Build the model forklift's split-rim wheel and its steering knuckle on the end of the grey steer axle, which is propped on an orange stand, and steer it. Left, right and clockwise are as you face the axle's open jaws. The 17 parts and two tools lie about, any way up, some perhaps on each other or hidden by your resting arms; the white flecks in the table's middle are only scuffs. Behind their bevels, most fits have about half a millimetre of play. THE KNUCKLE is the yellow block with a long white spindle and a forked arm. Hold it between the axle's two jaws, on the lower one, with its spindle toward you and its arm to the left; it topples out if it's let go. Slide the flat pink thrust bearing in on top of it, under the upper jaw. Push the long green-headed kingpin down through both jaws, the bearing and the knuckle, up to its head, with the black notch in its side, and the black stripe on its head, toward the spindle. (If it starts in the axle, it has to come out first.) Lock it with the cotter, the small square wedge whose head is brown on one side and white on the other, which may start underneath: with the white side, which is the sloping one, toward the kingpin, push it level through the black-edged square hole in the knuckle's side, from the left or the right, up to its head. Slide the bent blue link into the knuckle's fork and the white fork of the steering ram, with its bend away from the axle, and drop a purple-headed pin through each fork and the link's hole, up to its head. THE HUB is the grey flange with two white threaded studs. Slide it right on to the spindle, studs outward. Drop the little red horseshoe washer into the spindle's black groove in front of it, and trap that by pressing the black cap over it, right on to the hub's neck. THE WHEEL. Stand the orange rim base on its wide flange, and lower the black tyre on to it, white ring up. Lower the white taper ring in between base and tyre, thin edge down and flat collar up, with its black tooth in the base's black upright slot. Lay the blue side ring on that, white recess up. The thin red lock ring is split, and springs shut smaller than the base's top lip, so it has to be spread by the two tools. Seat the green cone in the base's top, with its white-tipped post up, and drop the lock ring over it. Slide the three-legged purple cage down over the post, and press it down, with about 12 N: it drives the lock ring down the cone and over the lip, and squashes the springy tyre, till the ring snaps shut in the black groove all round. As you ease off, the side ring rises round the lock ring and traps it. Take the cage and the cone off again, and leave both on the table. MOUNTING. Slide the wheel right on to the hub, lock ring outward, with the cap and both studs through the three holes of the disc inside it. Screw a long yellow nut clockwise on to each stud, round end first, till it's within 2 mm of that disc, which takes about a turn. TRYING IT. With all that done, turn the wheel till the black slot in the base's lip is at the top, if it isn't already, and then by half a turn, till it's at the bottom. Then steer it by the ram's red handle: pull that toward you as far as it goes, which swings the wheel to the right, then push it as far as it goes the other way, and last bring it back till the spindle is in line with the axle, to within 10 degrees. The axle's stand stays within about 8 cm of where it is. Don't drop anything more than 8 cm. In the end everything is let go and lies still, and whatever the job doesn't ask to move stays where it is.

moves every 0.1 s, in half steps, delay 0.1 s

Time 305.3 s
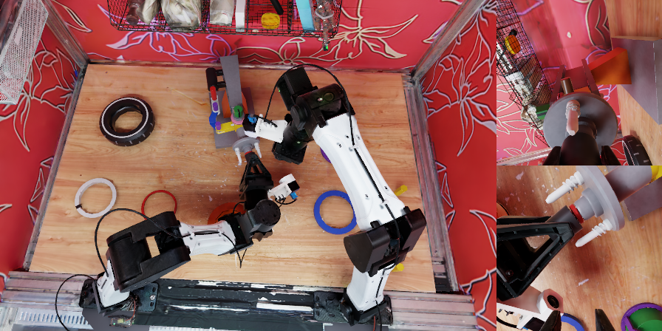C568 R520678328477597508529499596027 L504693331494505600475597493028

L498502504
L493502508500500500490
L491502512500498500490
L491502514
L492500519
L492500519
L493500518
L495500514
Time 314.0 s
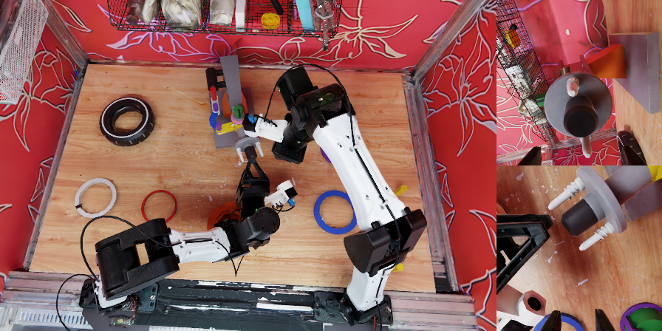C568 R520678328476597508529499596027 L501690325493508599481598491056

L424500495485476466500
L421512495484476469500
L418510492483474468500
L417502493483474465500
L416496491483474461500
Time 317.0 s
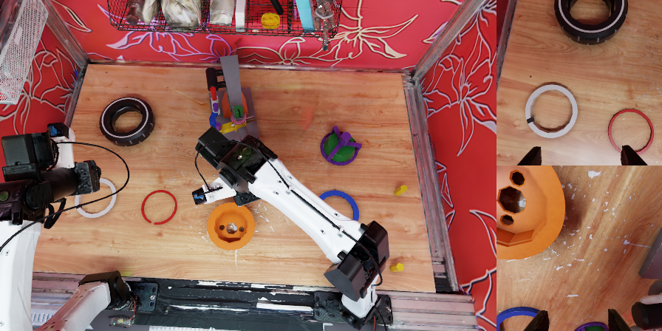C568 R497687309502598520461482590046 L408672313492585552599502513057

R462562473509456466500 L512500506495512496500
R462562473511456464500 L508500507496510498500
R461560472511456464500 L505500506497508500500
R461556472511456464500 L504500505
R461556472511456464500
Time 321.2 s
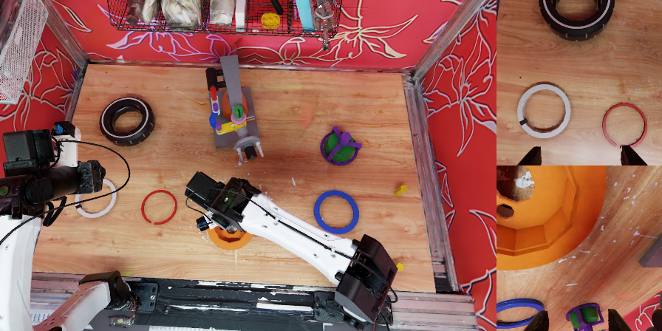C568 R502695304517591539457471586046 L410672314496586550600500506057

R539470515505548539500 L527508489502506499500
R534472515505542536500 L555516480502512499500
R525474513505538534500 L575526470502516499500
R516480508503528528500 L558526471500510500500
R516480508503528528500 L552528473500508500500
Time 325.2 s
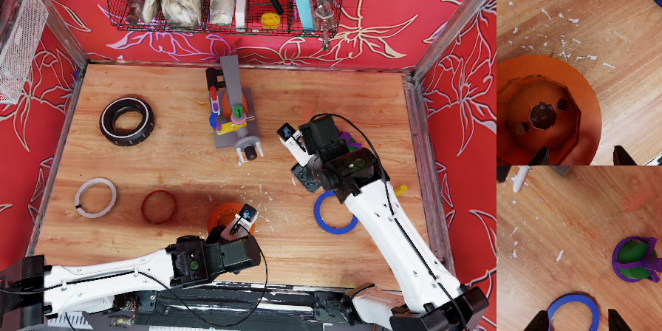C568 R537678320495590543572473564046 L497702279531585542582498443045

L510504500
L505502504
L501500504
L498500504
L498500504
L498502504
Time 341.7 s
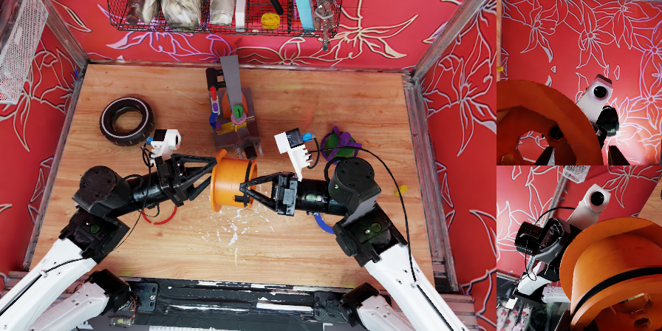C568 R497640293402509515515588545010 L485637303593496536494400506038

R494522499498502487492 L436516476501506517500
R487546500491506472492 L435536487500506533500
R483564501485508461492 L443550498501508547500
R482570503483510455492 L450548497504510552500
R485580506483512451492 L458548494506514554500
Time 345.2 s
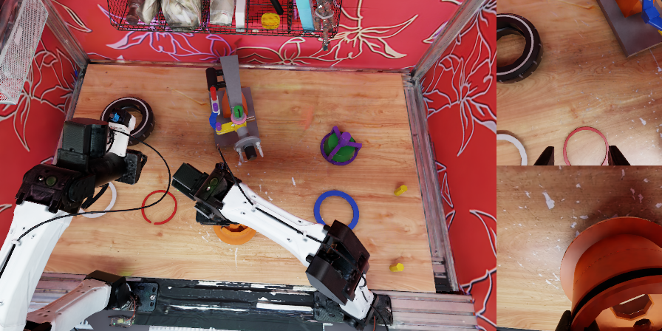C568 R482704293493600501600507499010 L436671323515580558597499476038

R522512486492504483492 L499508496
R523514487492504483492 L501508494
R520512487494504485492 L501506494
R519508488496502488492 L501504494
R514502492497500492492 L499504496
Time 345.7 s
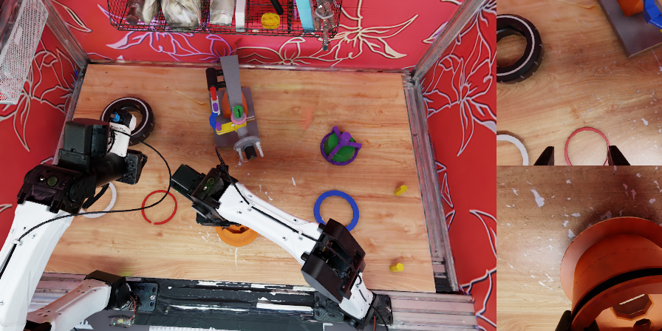C568 R484706292498600499600502497010 L436672323515580558597500476038

R508498497 L499504496
R504498499 L499504496
L499502496
hold
hold
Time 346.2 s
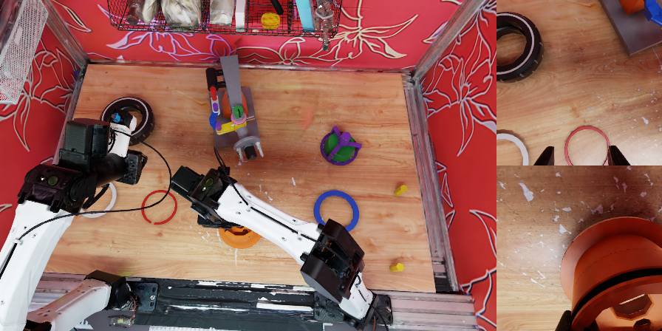C568 R485705291501600498600499497010 L436672323514581557597500476038

hold
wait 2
R500512500501502502492
R499522498
R499528498
R497524500502504503492
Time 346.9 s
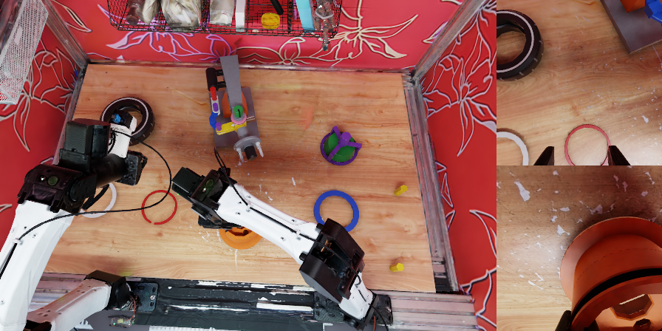C568 R485707291502600498600498497010 L436672322514581557597500476038

R494516502504504505492
R494516502504504505492
R494514502504504505492
R496516501504504505492
R496514501504502505492
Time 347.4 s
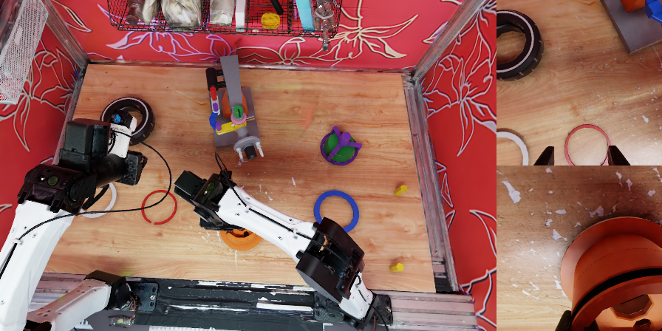C568 R486712291501600498600499496010 L436672322514581557597500476038

R496506501504502505492
R496504501
R494504499
R496504501
R494504502
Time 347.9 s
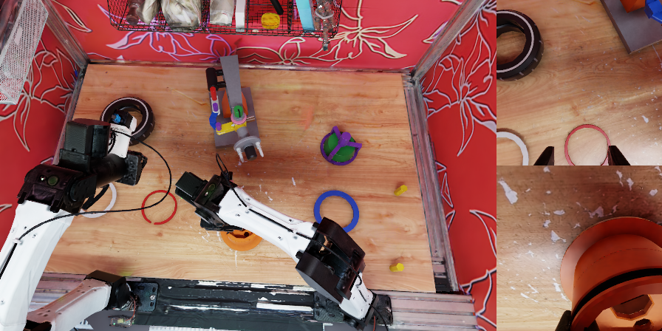C568 R486712291501600499600499495010 L436672322514581557597500476038

R494504502
R494504502
R496504501
R497504500
R497504500
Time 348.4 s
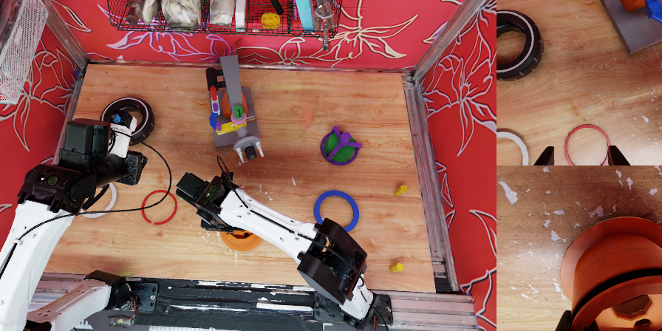C568 R486712291500600499600500495010 L436672323514581557597500476038

R497504500
R497502500
R497502500
hold
R497504500
R497502500
R497502500
R497502500500500500524
R497504500500500500524
R497502500500500500519
R506500498
R508498497
R508498497
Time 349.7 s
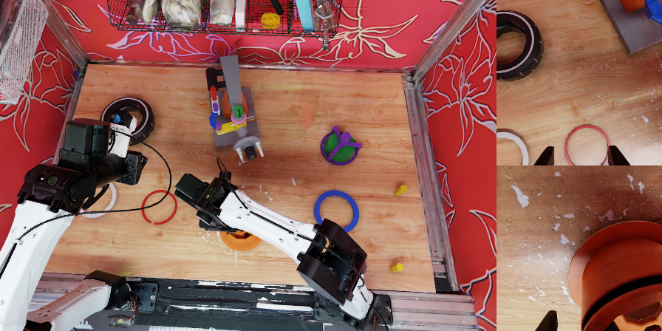C568 R484713291497600501600503495032 L436672323514581557597500476038

R508498497
R506498498
R503496500
R501496502
R498496504
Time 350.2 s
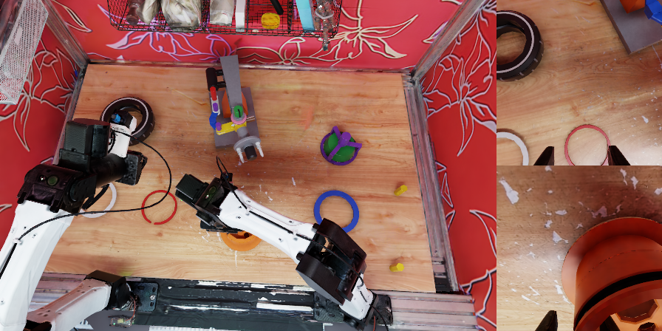C568 R485713290500600500600500495032 L436672323514581557597500476038

R497496502
R497496502
hold
hold
hold
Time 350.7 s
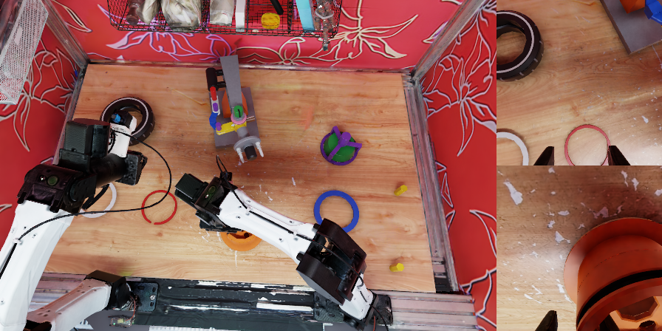C568 R485713291499600500600501495032 L436672323514581557597500476038

R500490500 L481514517496488501500
R500480500 L459530536492478499500
R502472499 L446542548489472498500
R502468499 L438546557489468498500
R505466496 L441540558490468497500
R505464496 L444534558493468498500
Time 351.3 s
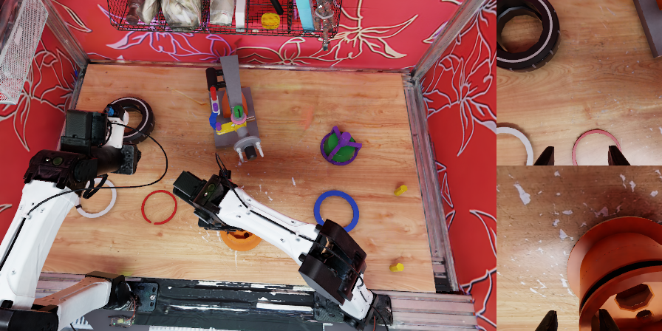C568 R484709291499600500600501495032 L428680329507586551599498490038

R506474495 L441534558493468498515
R506482495 L440536556492468499515
R508490497 L441538555492468499508
R504490499 L440540553492466499500
R502490499 L440542553490466500500
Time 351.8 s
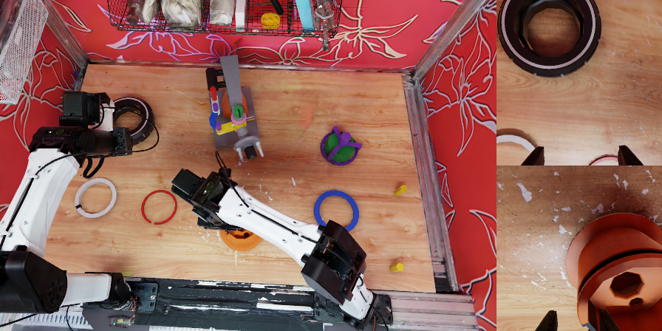C568 R485707291500600499600500495032 L417688341499589545599496510052

R502490499 L439540552490466500500
R500490500 L436542551489466498500
R500490500 L435544550487466500500
R500490500 L438544544487466500500
R500490500 L442546536484468499500
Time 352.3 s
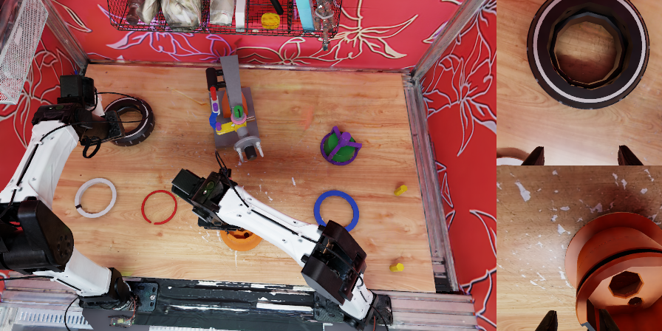C568 R485707291500600499600499495032 L406695354492592539595496531052

R500492500 L448544524483470501500
R500492500 L452540516483474501500
R500494500 L462534506484478499500
L469532499484482499500
L474530495484484499500
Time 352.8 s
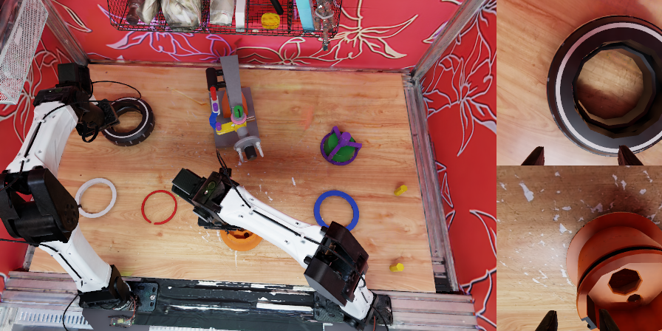C568 R485705291499600500600501495032 L398701362487594533589496545052

L475528494486486501500
L477528493486488501500
L477526490486490501500
L478524491486490501500
L479526489486490501500
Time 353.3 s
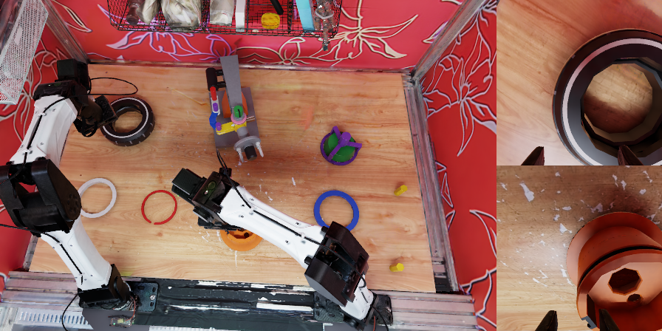C568 R485705291499600500600501495032 L395703366486594530586497551052

L480526487486490501500
L485524484487494500500
L488520481488496501500
L491518479488496501500
L493516480488496501500
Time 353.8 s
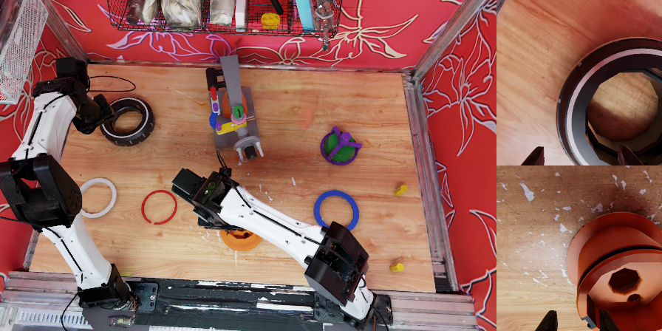C568 R485705291499600500600501495032 L393705367485595528584497554052

L493516480488498501500
L491516482490498503500
L492516483491498502500
L495512486493498500500
L497510490
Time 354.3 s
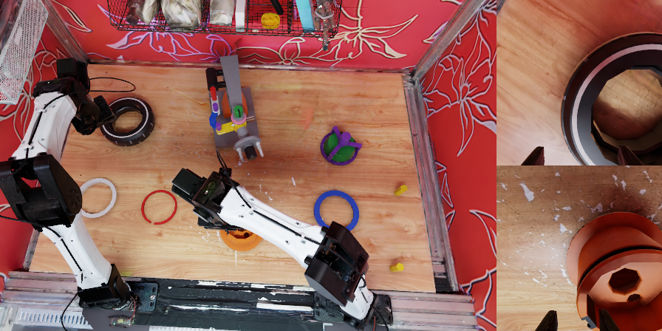C568 R485705291499600500600501495032 L392706365484595525584500555052

L500508493
L500506497
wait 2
L498518504
L495530506
L494536509
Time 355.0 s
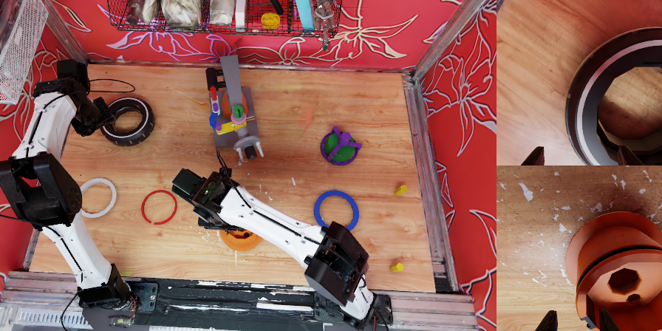C568 R485705290499600500600501495032 L392707364484596523583501555052

L492532513
L494524515
L493516518507502500500
L495514516507504500500
L496514515506504501500
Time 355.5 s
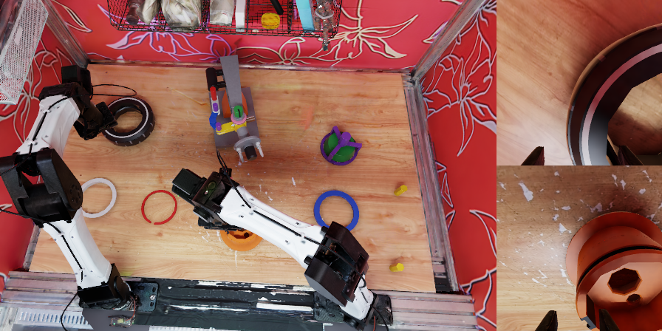C568 R485705290499600500600501495032 L390713364484596521583501556052

L499516516504504499500
L501518514504504499500
L500512513504504499500
L501506512504504499500
L501500512504504499500
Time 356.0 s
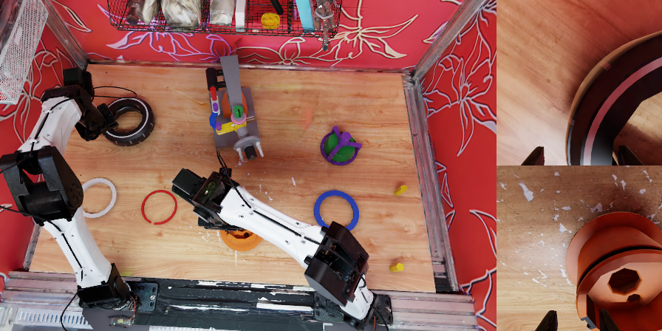C568 R485705291499600500600501495032 L390716365484596521583501556052

L503500510504504499500
L503500510504504499500
L502500509504504499500
L503500508
L504500505
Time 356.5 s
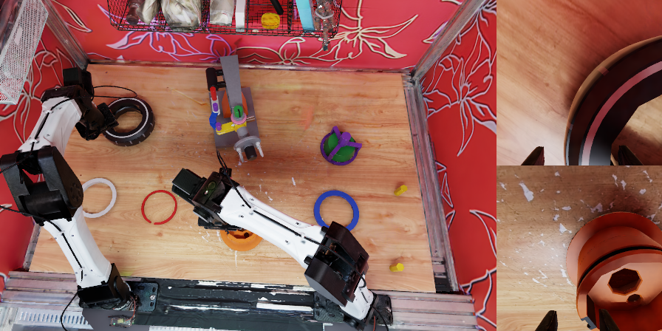C568 R485705291499600500600501495032 L390716366484596523583501556052

hold
hold
hold
L500500500500500500460
L499500498500500500460
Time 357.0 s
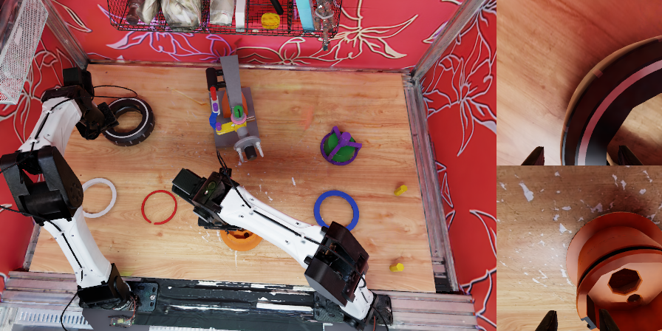C568 R485705291499600500600501495032 L390716367485596524584500555044

L499500498500500500465
L499500498500500500470
L500500500500500500470
L500500500500500500470
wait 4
R522488513506498501500 L505480496
R548476527510496503500 L511460494500504500490
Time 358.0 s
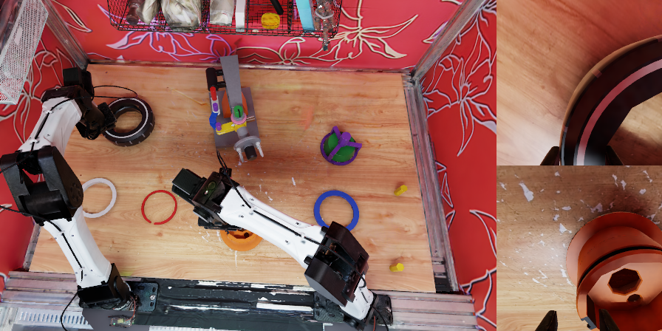C568 R485706290499600500600501495032 L390716367485596524584500554030

R566464538516494505500 L517442492
R575444549522494509500 L528420484500508500490
R570438550526490511500 L537398479503512500490
R563446547524488509500 L543382480507514502490
R564454544523486507500 L553368480511518502490
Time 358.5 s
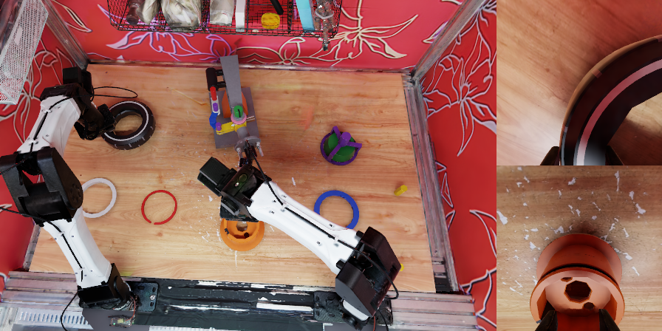C568 R499700297498600508600503496032 L392714363486597518585502553030

R564456544522486506500 L557362479514520502490
R564454544524486505500 L557368472513520500490
R564450544525486506500 L559376468510522500490
R565452543525486506500 L561382464510522500490
R567452545525486506500 L564384462507522500490
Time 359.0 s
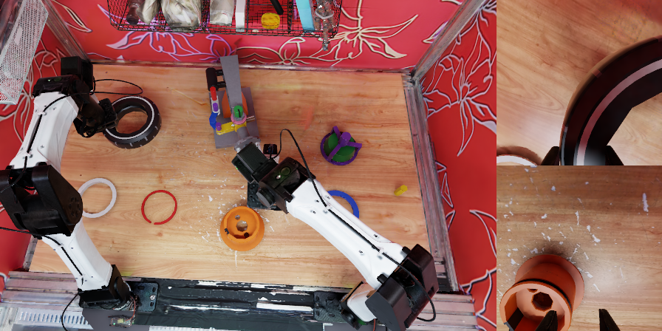C568 R513693304494598518600506500032 L401698358487597521590502543030

R565452546525486506500 L566388458509522498490
R562452546525484506500 L567388456509524498490
R561452544525484506500 L567392452509524498490
R558452544525482506500 L570396450509524498490
R557450542523482507500 L572402446509526498490
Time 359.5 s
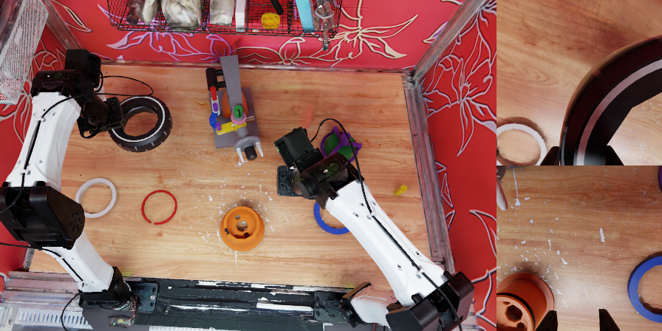C568 R529685312492595530600508504032 L412684351491597523595502530030

R554450542523482507500 L572406443509526498490
R530462530518484507500 L574412442509526498490
R506474518515484506500 L575416440510526497490
R487482510510486507500 L576422438510526497490
R483484508508490507500 L577432436509528496490
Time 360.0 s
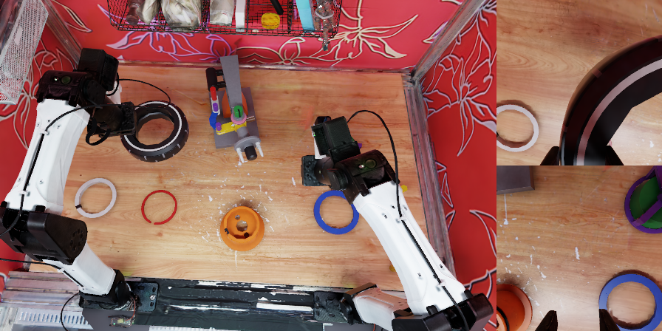C568 R540681318490592537599508509032 L426675342495597524599502514030

R486482508508492507500 L576442435508528497490
R488482507508494507500 L576452435506528498490
R489484508508496507500 L576468432505528496490
R492486506506498505500 L574478432505526496490
R496490505 L572482433505526496490
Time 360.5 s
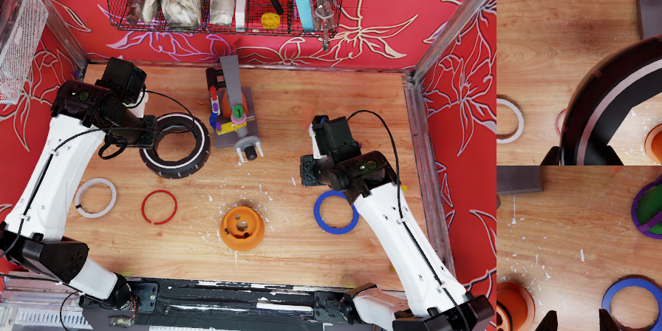C568 R539680318486591539599510513032 L442670331500597525600502494030

R498494504 L572488440509524496490
L573492444511524494490
L571498448510522493490
L569502455511520492490
L570508460513518490490
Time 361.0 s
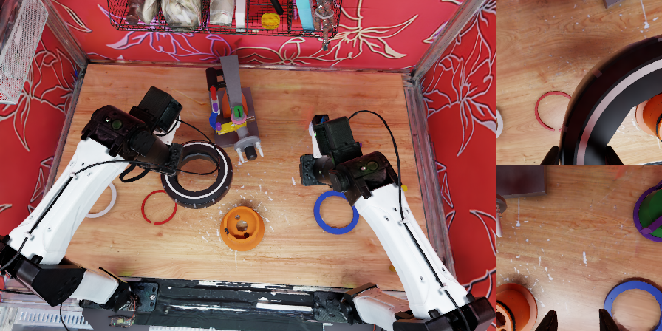C568 R538679318485591540599510513033 L456674318503598522597503474030

L570514460513518490490
L569516462513516488490
L567518466513516488490
L565518470513514488490
L565520473513514488490
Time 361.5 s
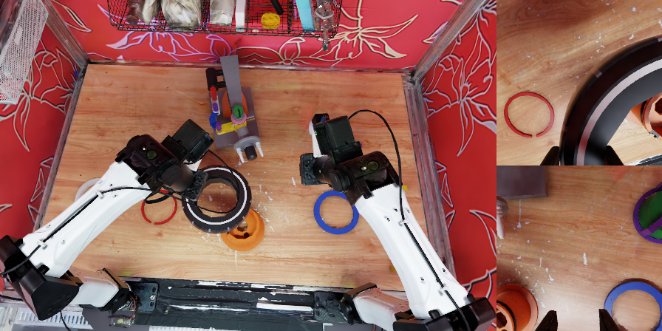C568 R538678319485590540599511513033 L468685308506598520591503459030

L560518477513512488490
L552512483513508488490
L543500490513506488490
L536496495513504488490
L532494496512502489490
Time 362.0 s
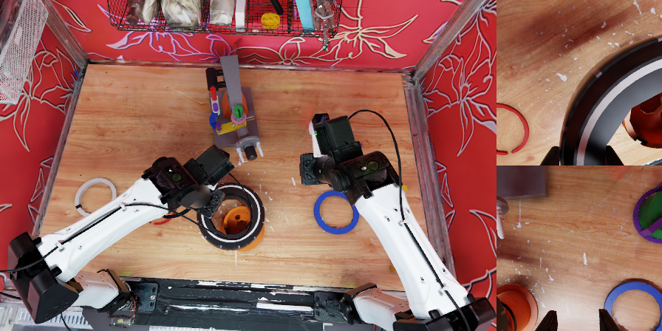C568 R538678319485590540599511513033 L477694302509598520587502450030

L528494497510502490490
L526490498510500490490
L524490499510500490490
L522490499508500491490
L520490497507500492490
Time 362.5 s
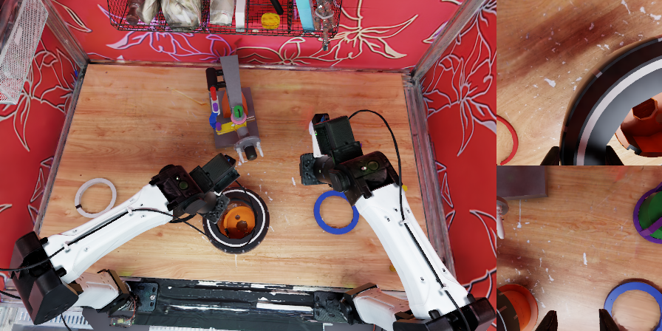C568 R538678319485590540599511513033 L480697300511597521585501448030

L520490497507500492490
L519488498507500492490
L514488499507500492490
L514484502505498494490
L512482503505498494490
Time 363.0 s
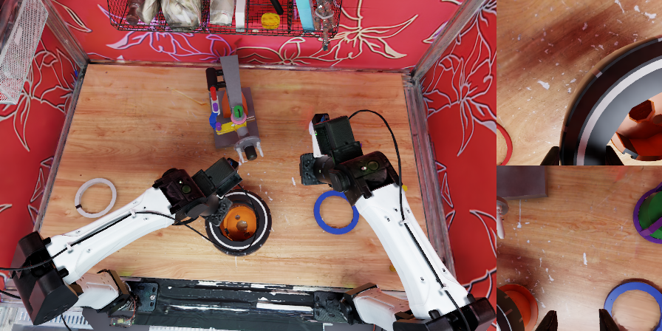C568 R538678319485590540599511513033 L481698300513597521585501447030

L511480502505498494490
L511480502505498494490
L511482502505498494490
L510482503505498494490
L506482505506498495490
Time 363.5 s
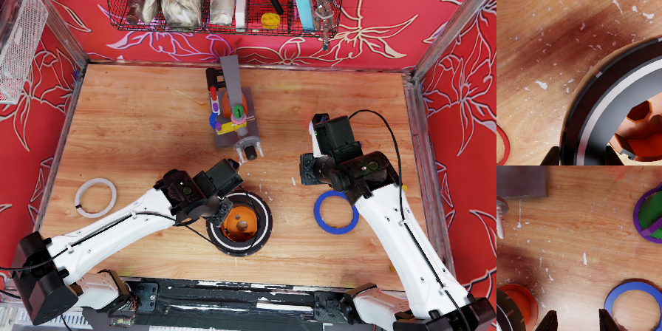C568 R538678319485590540599511513033 L482698299513597521585500447030

L505482506505500496490
L504484505
L502490503
hold
hold
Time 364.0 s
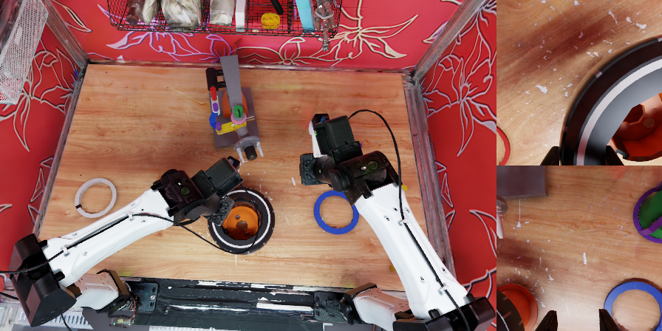C568 R538678319485590540599510513033 L483696300515596524585500447030

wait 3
L499506498
L499512498501500502490
L499516498
L498520497
L499520496
L499514496
L500510497
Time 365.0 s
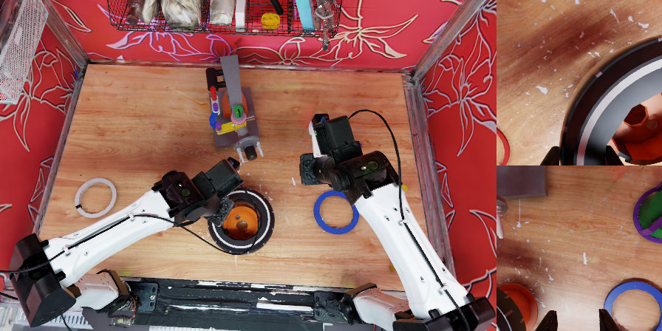C568 R538678319485590540599510513033 L483697300515596525585501447030

L498510497
L498510497
L498510497
L498508497
L499506498
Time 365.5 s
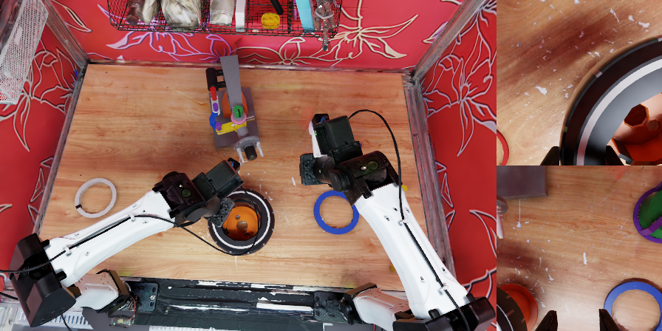C568 R538678319485590540599510513033 L483698300515596525585501447030

hold
hold
hold
L500506500
L500514500
